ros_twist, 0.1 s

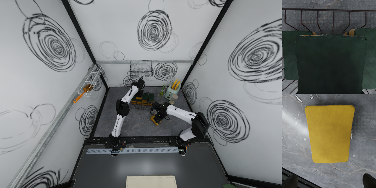R 189 -127 95, 0 0 -100, 66 -75 0, 90. L 464 78 149, 30 -3 -95, -13 -99 -1, 54. Camera -129 65 889, 64 -1 -77, -2 -100 0

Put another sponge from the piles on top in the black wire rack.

right_twist: {linear: {x: -0.004, y: 0.003, z: -0.085}, angular: {x: 0.00, y: 0.00, z: 0.00}}
right_gripper: {position: 0.090}
left_twist: {linear: {x: -0.005, y: 0.010, z: -0.140}, angular: {x: 0.05, y: 0.07, z: 0.01}}
left_gripper: {position: 0.019}
